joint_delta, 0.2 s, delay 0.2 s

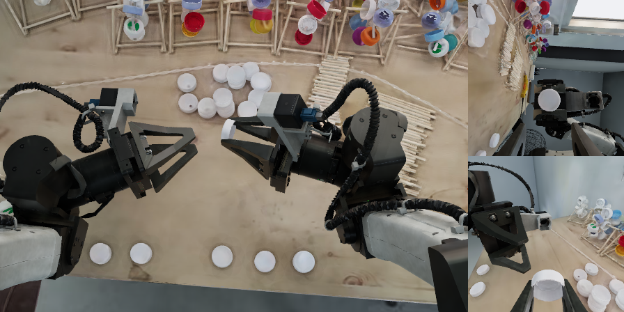R joints 15 102 31 59 -59 -5, 319 5 142, 26 96 -10, 96 -27 -8, 28. L joints -3 94 17 72 61 -89, 299 67 145, 44 -90 -5, 8 -1 100, 45. Camera 107 -9 699, 31 2 -95, 7 -100 0

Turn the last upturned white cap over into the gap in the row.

R490524480644465546495 L482515523528514487501
